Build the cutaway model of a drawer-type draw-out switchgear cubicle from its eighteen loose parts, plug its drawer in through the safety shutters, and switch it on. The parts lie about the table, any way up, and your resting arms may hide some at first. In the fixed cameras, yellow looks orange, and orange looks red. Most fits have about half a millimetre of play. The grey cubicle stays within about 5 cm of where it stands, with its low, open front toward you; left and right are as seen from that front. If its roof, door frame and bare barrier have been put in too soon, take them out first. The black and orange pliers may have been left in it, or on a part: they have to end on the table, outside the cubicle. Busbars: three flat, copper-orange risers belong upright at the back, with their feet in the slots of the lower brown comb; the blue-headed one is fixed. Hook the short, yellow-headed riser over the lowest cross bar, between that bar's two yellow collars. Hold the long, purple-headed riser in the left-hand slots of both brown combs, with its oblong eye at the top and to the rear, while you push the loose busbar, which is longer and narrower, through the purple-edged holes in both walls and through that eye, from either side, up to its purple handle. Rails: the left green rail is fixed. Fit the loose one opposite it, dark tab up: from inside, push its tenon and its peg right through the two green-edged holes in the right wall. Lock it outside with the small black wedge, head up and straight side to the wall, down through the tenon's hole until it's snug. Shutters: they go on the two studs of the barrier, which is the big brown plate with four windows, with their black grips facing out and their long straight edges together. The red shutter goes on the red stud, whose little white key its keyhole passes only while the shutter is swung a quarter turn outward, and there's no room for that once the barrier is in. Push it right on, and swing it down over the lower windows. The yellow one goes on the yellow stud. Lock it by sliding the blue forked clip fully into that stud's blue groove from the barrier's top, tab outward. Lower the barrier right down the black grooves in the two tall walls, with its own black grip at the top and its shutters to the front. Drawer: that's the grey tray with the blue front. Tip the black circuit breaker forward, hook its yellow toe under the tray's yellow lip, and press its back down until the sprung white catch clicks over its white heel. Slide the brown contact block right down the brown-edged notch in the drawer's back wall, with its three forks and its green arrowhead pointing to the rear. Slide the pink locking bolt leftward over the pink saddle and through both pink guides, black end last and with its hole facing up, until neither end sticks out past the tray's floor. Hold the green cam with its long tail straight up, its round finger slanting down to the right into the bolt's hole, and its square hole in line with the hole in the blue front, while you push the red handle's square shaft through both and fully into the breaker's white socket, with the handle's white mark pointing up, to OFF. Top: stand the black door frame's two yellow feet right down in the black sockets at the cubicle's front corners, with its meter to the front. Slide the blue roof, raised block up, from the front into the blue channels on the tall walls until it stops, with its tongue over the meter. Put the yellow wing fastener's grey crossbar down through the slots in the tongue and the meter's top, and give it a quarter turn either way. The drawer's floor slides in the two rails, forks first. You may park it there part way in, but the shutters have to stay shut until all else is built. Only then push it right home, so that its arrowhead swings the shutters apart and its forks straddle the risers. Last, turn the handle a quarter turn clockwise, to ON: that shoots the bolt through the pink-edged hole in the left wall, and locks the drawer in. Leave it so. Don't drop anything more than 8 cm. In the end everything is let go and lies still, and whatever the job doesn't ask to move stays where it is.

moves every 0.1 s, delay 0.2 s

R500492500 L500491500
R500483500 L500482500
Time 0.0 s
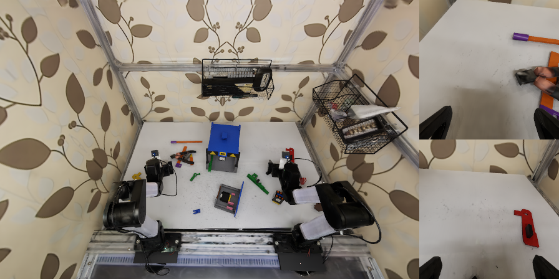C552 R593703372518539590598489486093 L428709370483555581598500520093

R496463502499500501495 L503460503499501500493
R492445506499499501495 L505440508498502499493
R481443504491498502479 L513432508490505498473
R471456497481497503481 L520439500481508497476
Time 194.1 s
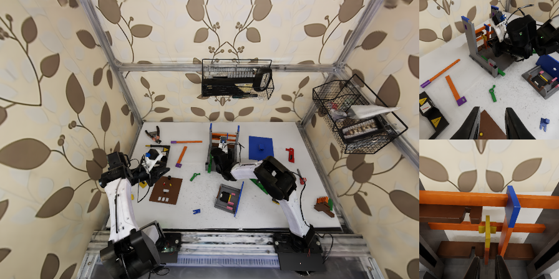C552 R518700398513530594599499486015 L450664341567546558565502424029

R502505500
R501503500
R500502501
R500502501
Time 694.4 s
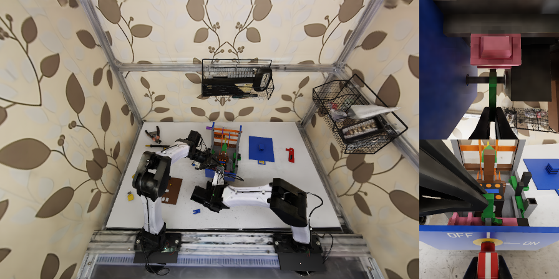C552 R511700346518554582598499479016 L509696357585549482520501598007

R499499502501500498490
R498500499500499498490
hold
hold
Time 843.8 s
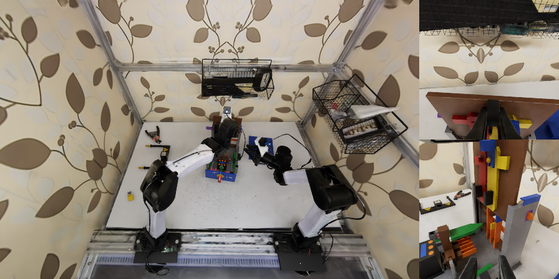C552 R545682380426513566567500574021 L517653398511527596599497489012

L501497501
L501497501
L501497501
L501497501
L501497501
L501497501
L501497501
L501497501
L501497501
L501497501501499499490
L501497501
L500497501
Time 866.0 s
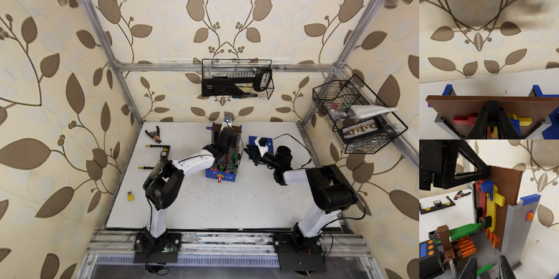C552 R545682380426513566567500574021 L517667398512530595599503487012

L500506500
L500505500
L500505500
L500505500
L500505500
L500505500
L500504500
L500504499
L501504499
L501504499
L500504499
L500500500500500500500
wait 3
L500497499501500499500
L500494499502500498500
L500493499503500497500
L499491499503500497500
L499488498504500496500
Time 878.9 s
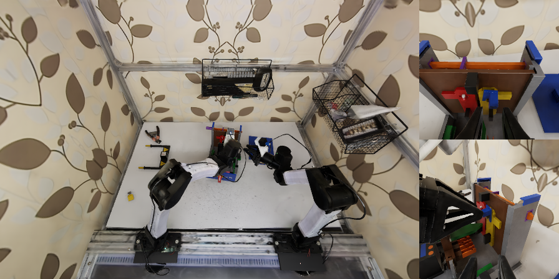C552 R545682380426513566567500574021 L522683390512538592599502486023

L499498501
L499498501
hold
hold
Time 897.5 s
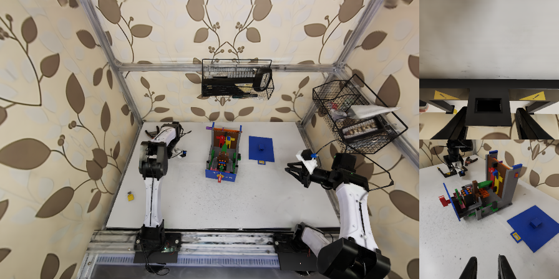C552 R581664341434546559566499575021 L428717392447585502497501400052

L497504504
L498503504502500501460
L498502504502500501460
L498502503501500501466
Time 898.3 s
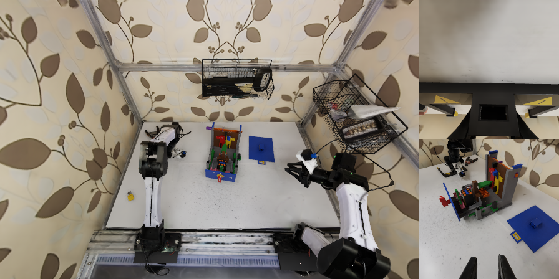C552 R581664341434546559566499575021 L428718392447585503497501400034

L499502501
L499502501
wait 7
L500496500
L500490500
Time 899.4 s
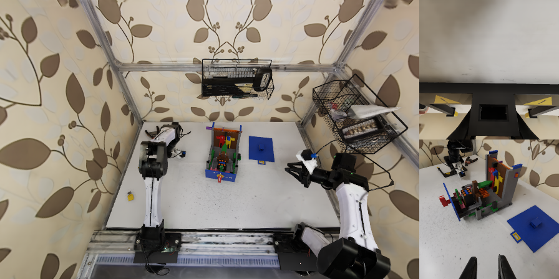C552 R581664341434546559566499575021 L427718393446584503496501400034

L500479500
L500468501
L508448506505498499490
L517430511509497499490
L524418510512496499490
L528414505514495498490
L532415495514494498490
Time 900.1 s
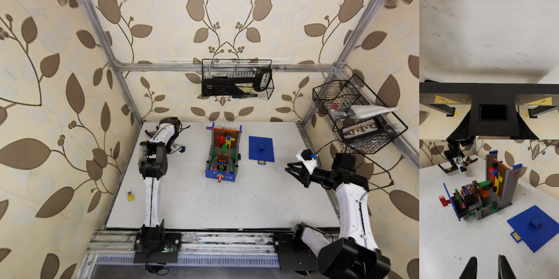C552 R581664341434546559566499575021 L428706398446584508500510400034

L532414488515493497490
L522431485511494498490
L524439486515493496490
L529445486518491495490
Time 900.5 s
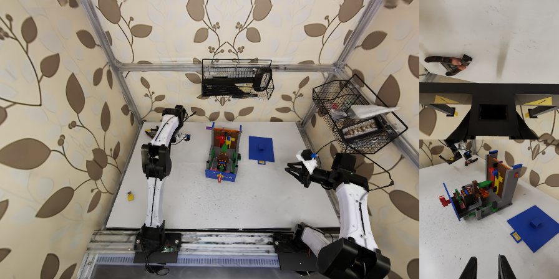C552 R581664341434546559566499575021 L438688401448583518504523403034

L537444489524490493490
L544443491528489491490
L544445492529489490490
L542447495531488488490
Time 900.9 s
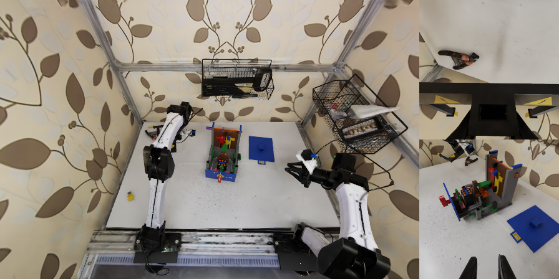C552 R581664341434546559566499575021 L448681399449583524513535407034

L540449496531487486490
L539449495531487485490
L540447494531487483490
L539446493531487482490
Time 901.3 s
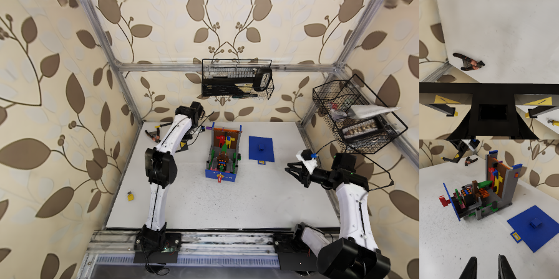C552 R581664341434546559566499575021 L461675397454581537525551418034

L539445491530487480490
L538444490530488479490
L537445488529488478490
L536445486529488476490
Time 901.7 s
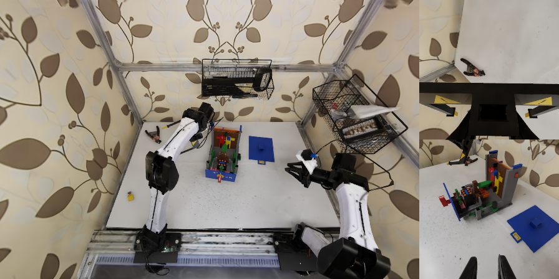C552 R581664341434546559566499575021 L473670395461578549541562433034

L535444486528488475490
L535443485527489473490
L534442484526489472490
L533443482525489471490
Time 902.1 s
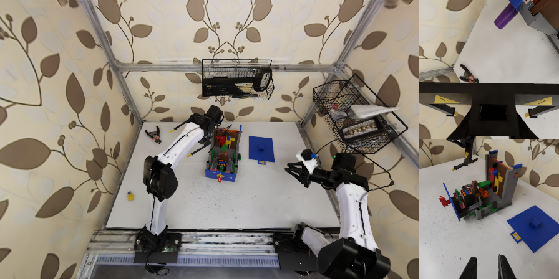C552 R581664341434546559566499575021 L485664390470575560557564449034

L531444480524490470490
L530444479523490469490
L528443478522490468490
L528442478521490467490
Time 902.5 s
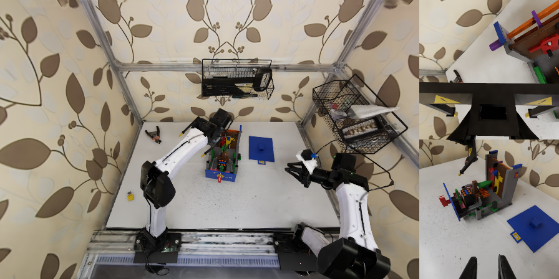C552 R581664341434546559566499575021 L494659384479571567572558461034

L527446477520491467490
L526449476519491466490
L524467479517492467490
L522481482516493468490
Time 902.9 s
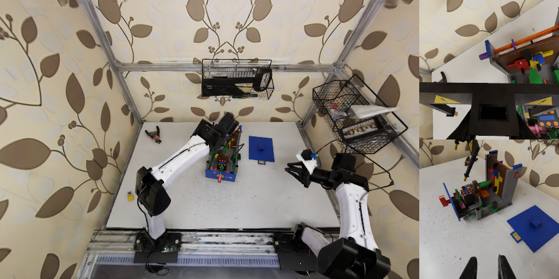C552 R581664341434546559566499575021 L504654376492566575587541474034

L518485487515494472490
L517484490514495474490
L517480492515495473490
L513486488513496474490
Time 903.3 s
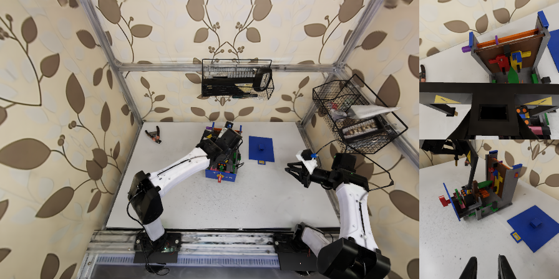C552 R581664341434546559566499575021 L509663371499563578595526480034

L512485487513496475490
L511477490513497476490
L510470495513497479490
L508467499513498481490
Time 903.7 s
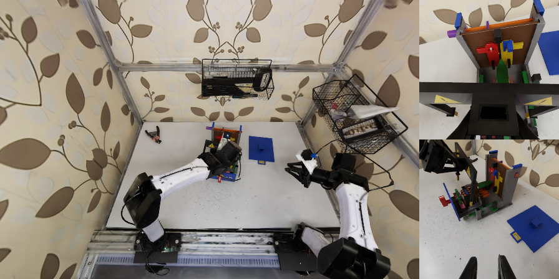C552 R581664341434546559566499575021 L510675366504561579597515483034

L507463500512498484490
L506465500510499487490
L506465500510499488490
L505465500509499489490
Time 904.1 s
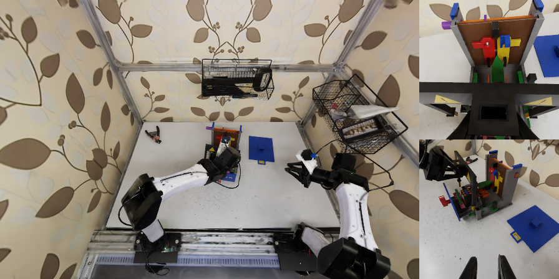C552 R581664341434546559566499575021 L511677365507559581598509485034

L504469499509499490490
L505469499508500490490
L505471499508500491490
L505471499508500491490
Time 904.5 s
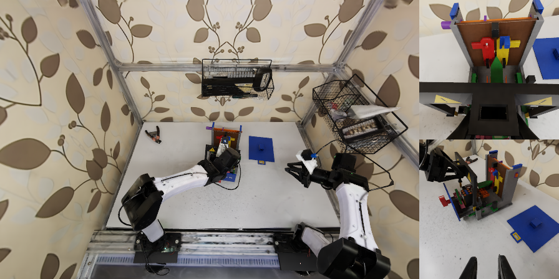C552 R581664341434546559566499575021 L511679365507558581599508486034

L505473499508500491490
L505473499507500492490
L506472498507501492490
L506472498506501493490
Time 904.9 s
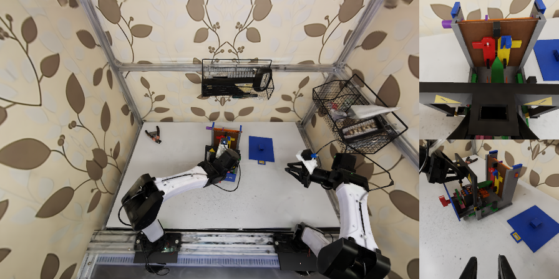C552 R581664341434546559566499575021 L510679366507556582599507487034

L506472498506501493490
L506472497506501493490
L506472497506501493490
L506473498505501493490
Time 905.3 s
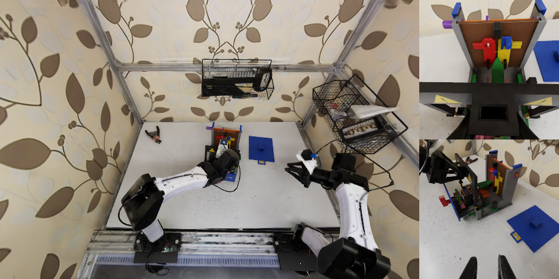C552 R581664341434546559566499575021 L510679366507556583599507487034

L506475499505501493490
L506482500503501494490
L507489501502501495490
L504495501
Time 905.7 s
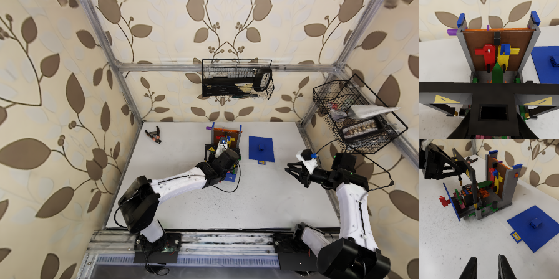C552 R581664341434546559566499575021 L511674365509551585599503487034

L501498502
L500499502
hold
L498502501
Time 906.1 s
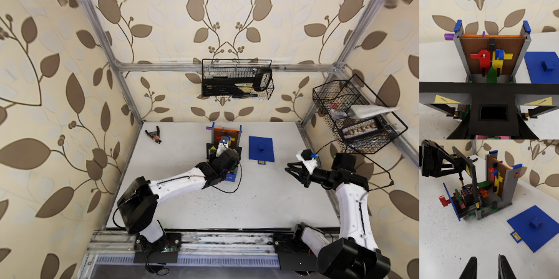C552 R581664341434546559566499575021 L512672365512550586599500486034

L498503500
L498504500
L499503500
L499503500
L499503499
L499503499
L499503500
L499502500
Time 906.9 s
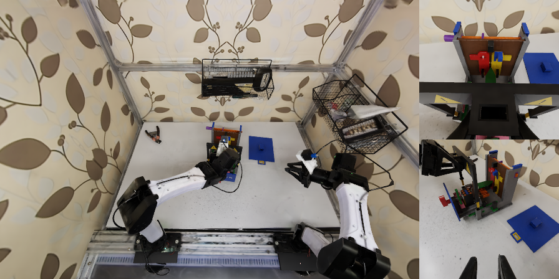C552 R581664341434546559566499575021 L512672365512550586599500486034

L500502500
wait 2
L499502501500500501509
L498502501
L498503501
L499504501
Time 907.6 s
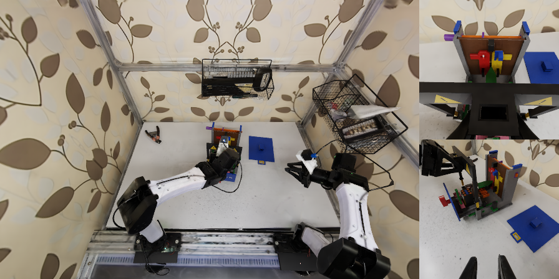C552 R581664341434546559566499575021 L512672364512551585599501486034

L499505501
L499507501
L499509501
L499510501
L499511501
L498512500
L498512500
L498511500
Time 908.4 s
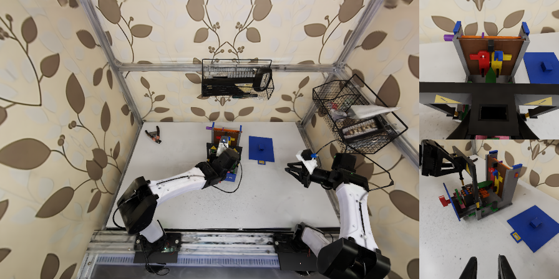C552 R581664341434546559566499575021 L512672365512550586599500486034

L499510501
L499510501
L499510501
L499510501
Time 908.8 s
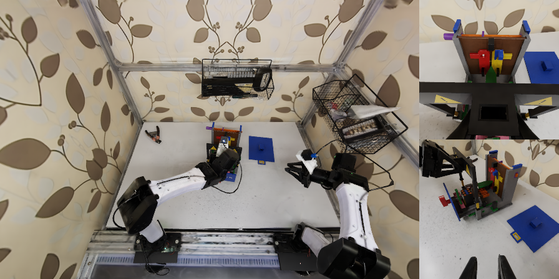C552 R581664341434546559566499575021 L512673364512550586599500486034

L499506501
L499502501
hold
L500501500
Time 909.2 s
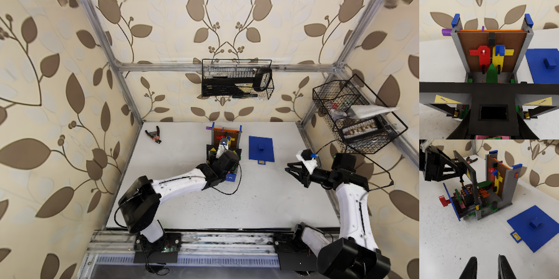C552 R581664341434546559566499575021 L512676365511551585599502486034

hold
L499502500
L499502500
L500502500
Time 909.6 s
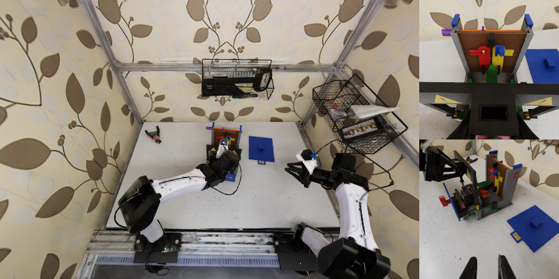C552 R581664341434546559566499575021 L512676365511551585599502486034

L500503500
L500503500
L500504500
L500504500
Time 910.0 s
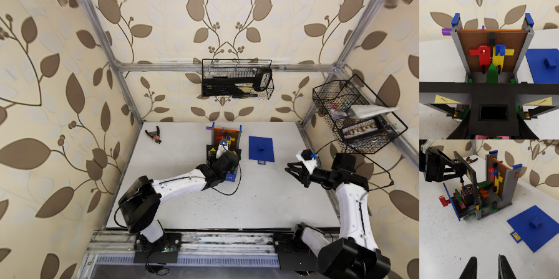C552 R581664341434546559566499575021 L512676365511551586599501486034

L500505500
L501505500
L501504500
L501503500
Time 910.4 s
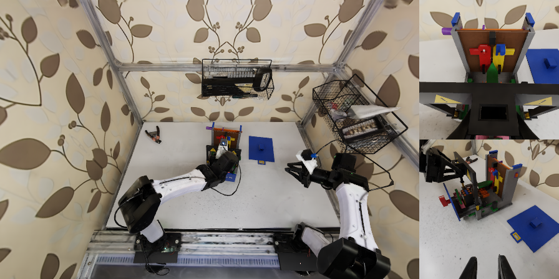C552 R581664341434546559566499575021 L512677365511550586599501486034

L500502500
hold
hold
hold
hold
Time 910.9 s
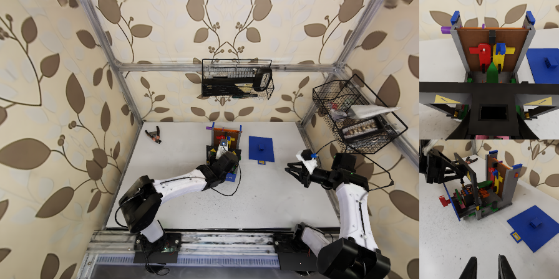C552 R581664341434546559566499575021 L512678365511550586599501486034

L499502500
L498503500499499500500
L499505499498500501500
L501507498
L501508498497501501500
L501510497497502501500
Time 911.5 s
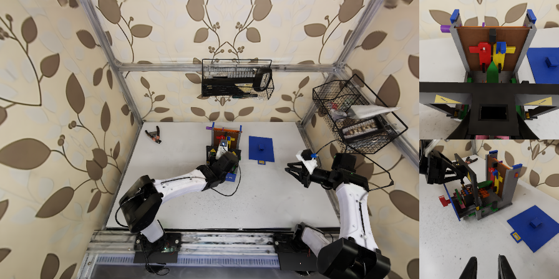C552 R581664341434546559566499575021 L512678365511551585599501486034

L501511495496502501500
L501512494496502502500
L501514494496503502500
L501516494496503502500
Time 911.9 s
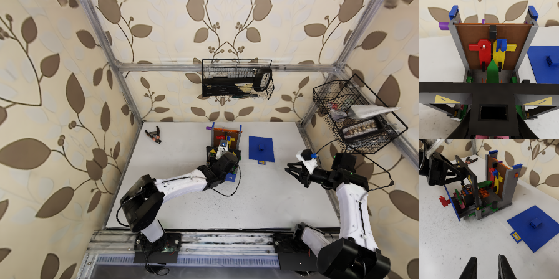C552 R581664341434546559566499575021 L512680365511552585599501486034

L501517493496503503500
L502516494496503503500
L501516494496503503500
L501517494496502503500
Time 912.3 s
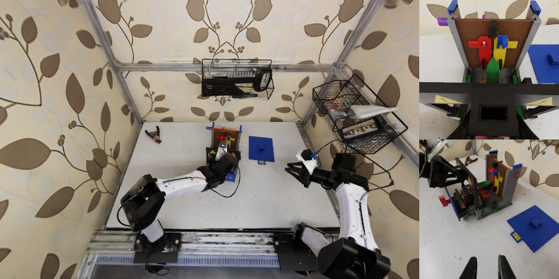C552 R581664341434546559566499575021 L512682365511552585599501486034

L501516494496503503500
L501516494497502503500
L500517495496502503500
L501517494496502503500
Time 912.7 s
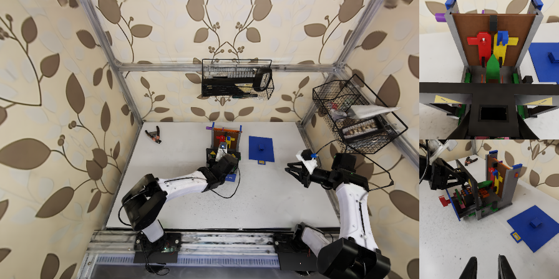C552 R581664341434546559566499575021 L512684365512552585599501486034

L501517494496502503500
L500513495497502503500
L499510497498501502500
L499508498498500502500
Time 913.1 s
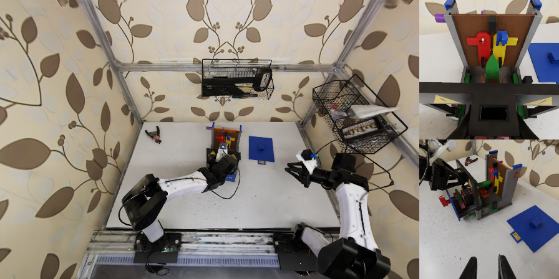C552 R581664341434546559566499575021 L512684365512551585599501486034

L499505498499500502500
L499503499500499501500
L499503499
L499503499
L499503499
L499503499
L499503500
L498503500
L498503500
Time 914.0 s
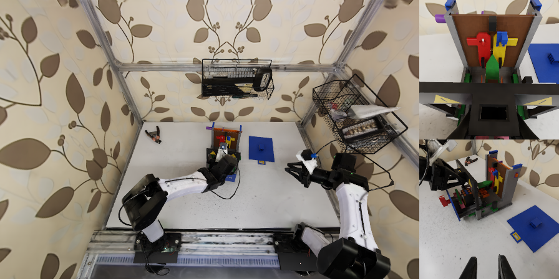C552 R581664341434546559566499575021 L512684365511551585599501486034

L499503499
L499503499
L499503499
L499503499
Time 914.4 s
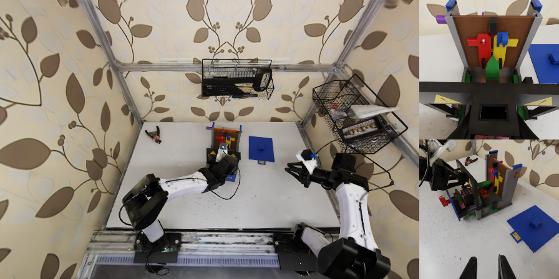C552 R581664341434546559566499575021 L512684365511550586599501487034

L499503499
L499502499
L499502499
L499502499
L499502499
L499502499
L499502499
L499502499
L499502499
L499502499
L499502499
L499502499
L499502499
L499502499
L499502500
L500502500499500500514
L500502501499500499511
L502499502500500498505
L505491503503501496500
L504489500503501496500
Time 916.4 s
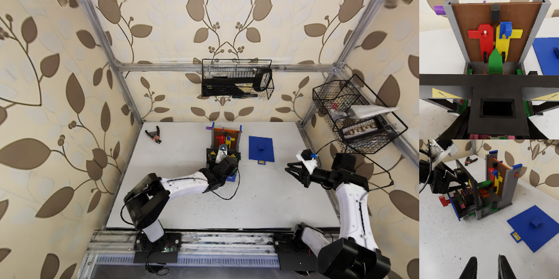C552 R581664341434546559566499575021 L511688364508554584599504487045

L503490495503501497500
L502488491502501497500
L500484489503500497500
L501479493504500496500
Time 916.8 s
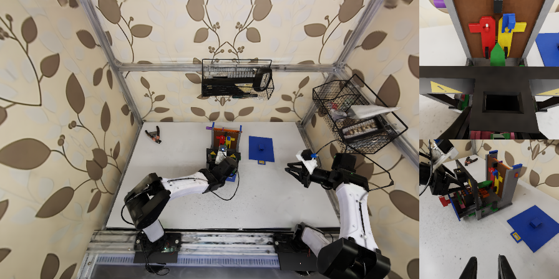C552 R581664341434546559566499575021 L510690363507556582599506487045

L503466494507500493500
L505456495509500491500
L505458496509500491500
L505464499508500492500
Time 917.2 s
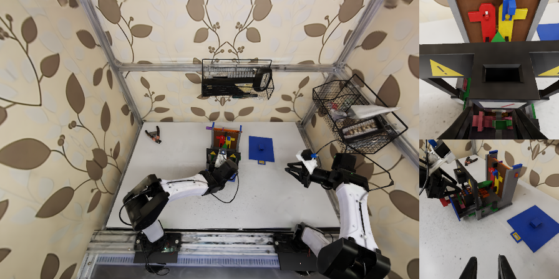C552 R581664341434546559566499575021 L509690359507558581599507487045

L504472503507500494500
L504475503506500494500
L505475504506500494500
L505475504507500494500
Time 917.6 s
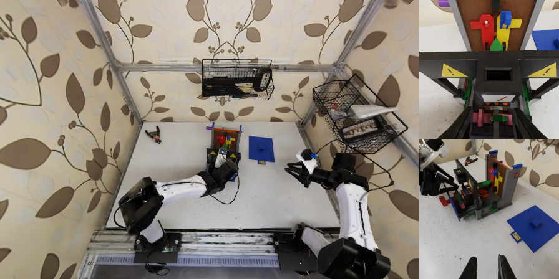C552 R581664341434546559566499575021 L509686358508556582599506487045

L505476504506500494500
L505479504505500494500
L505486503504500496500
L505492503502500498500
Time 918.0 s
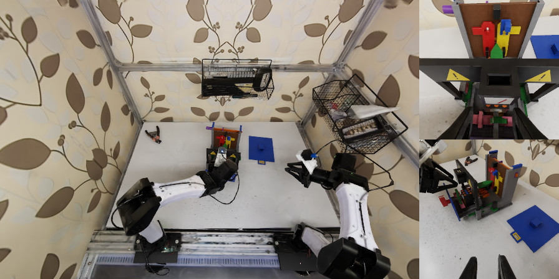C552 R581664341434546559566499575021 L509682358509553584599503487045

L503495502
L502498501
hold
L500503500
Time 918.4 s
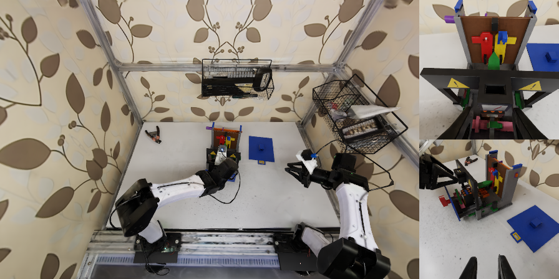C552 R581664341434546559566499575021 L511680359510551586599501488045

L500503500
L500503500
L500503500
L500503500
L500503500
L500502500
L500503500
L500503500
L499503499
L499503499
L500502499
L499502499
R498497496498500499500 L498499495
R496494492497501498500 L497495491
R491488480494503496500 L495489484499501501500
R488481470492505493500 L491482479499501500500
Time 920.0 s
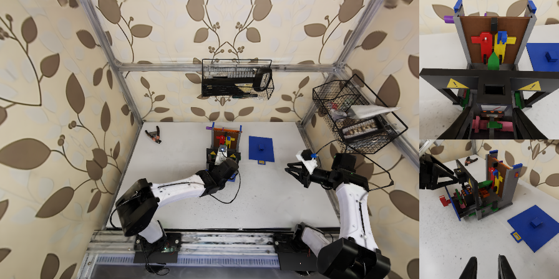C552 R581664340434547559566500575021 L511681358510552585599502487045

R488482469492505494500 L489478480
R490488465489507494500 L484474476499499499500
R492497463485509494500 L480475471498499500500
R492498459484510494500 L477474467497499501500
